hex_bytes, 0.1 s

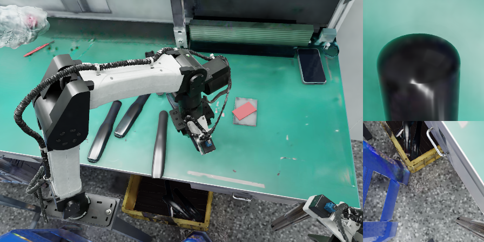R 235 608 74, -42 82 38, 65 -1 76, 36. L -24 637 340, 2 100 -7, -93 -1 -38, 34. Camera 717, -8 86 51, 100 9 0

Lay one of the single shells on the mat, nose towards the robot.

8008008008008008009E98AA6E788781A7F9946FFF
